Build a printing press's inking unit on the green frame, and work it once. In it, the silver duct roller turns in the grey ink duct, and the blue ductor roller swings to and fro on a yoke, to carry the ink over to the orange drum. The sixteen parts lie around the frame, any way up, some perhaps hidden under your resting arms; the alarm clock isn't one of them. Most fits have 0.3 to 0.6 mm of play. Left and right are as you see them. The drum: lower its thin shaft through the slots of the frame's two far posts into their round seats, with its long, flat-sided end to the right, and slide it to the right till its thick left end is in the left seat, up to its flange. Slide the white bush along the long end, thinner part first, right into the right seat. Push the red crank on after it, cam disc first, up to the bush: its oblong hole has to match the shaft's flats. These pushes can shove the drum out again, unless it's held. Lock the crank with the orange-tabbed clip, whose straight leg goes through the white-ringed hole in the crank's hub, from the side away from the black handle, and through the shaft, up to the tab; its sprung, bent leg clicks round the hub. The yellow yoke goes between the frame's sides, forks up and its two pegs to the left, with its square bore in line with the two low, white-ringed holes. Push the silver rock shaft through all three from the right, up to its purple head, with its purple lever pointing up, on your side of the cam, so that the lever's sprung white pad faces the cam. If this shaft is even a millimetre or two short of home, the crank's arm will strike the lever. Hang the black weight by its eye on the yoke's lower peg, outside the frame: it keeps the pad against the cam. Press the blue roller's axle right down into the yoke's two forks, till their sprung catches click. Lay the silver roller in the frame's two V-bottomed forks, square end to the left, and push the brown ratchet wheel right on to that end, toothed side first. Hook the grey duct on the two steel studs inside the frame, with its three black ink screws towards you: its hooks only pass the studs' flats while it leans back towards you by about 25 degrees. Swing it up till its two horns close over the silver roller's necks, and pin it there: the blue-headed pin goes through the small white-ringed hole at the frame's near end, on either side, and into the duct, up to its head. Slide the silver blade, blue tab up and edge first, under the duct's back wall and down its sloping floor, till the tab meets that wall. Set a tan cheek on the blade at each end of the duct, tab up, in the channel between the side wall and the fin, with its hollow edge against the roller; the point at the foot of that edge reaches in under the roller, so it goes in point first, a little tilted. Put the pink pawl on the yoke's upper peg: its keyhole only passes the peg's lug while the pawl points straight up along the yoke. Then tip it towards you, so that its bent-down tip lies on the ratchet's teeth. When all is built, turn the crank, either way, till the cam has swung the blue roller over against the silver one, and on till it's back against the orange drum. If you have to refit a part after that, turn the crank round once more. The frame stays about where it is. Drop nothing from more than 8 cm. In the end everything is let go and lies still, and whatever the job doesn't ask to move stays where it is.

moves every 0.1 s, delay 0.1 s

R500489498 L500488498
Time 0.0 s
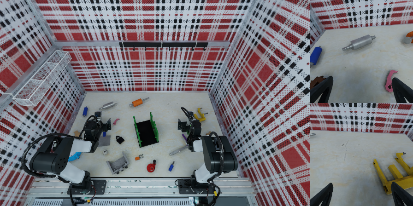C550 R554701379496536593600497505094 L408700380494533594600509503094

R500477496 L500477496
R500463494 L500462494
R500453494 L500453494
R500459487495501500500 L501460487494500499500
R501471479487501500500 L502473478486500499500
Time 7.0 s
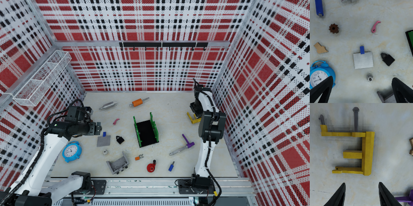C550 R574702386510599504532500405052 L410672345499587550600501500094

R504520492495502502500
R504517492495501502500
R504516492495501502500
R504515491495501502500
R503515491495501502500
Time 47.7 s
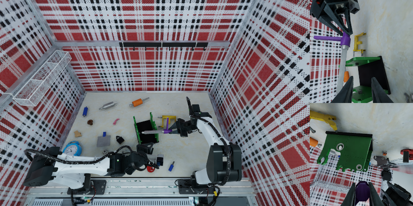C550 R522684348423563510509527404020 L498682324552544573505584446028

R514477534521495507490 L522492518500482486500
R512478531519496506490 L521492516500484487500
R516478534521496506490 L521494516500483485500
R518478535522496506490 L520495517499482484500
R516480532520496505490 L518496515499484485500
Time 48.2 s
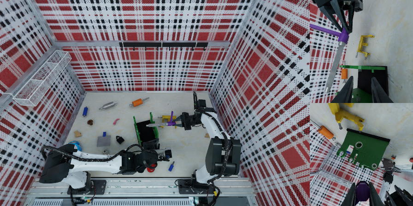C550 R529679359421558520510545411020 L506681329544539580525581447028

R519480533523496504490 L518500516499484484500
R521479533524496504490 L517503518499483483500
R519481529522497504490 L515503516499485486500
R523482531523497503490 L515507518498484484500
R524483531524496502490 L515509520497482482500
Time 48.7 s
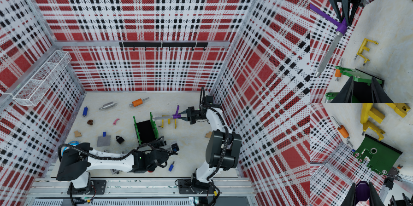C550 R537676369420552530511562423020 L514682333538536585545573449028

R530483535527497501490 L517513524497480480514
R535485536529497500490 L515518526497479479514
R525487526524497501490 L507516520498483485507
R523488523523497500490 L506516521498483484500
R522488522522497500490 L507517523497482482500
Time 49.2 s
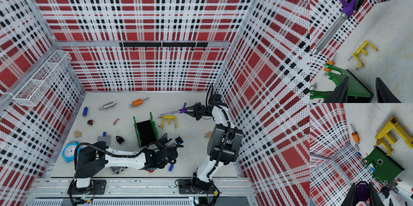C550 R548675379420545541513578439020 L520687340529533590568559456042

R517488518519497500490 L508523527497481480500
R512488514514498501490 L505531529496480480500
R505488508510497501490 L502536529496480481500
R502488506508498502490 L502535529496480480500
R502489506507498502490 L500533527496481480500
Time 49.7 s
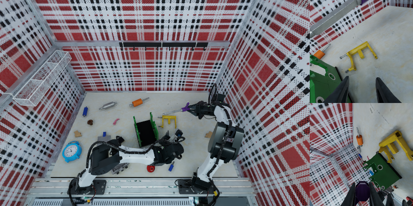C550 R552674382421542544516584448020 L525695350520533592588535469042

R502491505506498503490 L497532526497482482500
R502491505506498503490 L494530523497484485500
R502491505505499503490 L494528520498485487500
R502491505505499503490 L493527518498487489500
R502491505505499503490 L493527518498487490500
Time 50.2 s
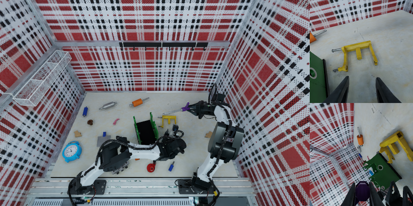C550 R552674382421542544516585449020 L527702358513534593598512482042

R502491505505499503490 L492529520498488492500
R502491504504499503490 L492529522499489493500
R502492504504499503490 L491526518499491497500
R502492504504499503490 L492524516499493499500
R502492504504499503490 L495519515500495501500
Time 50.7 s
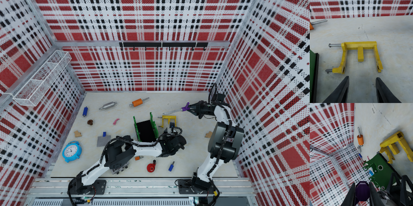C550 R552674382421541544516585449020 L526707364507536593600500492042

R502492504504499503490 L497518514500497502500
R502492504504499503490 L496519512500497503500
R503492504504499502490 L496519511500498503500
R503494504504500501490 L498519510500499503500
R502496503 L499518511500499503500
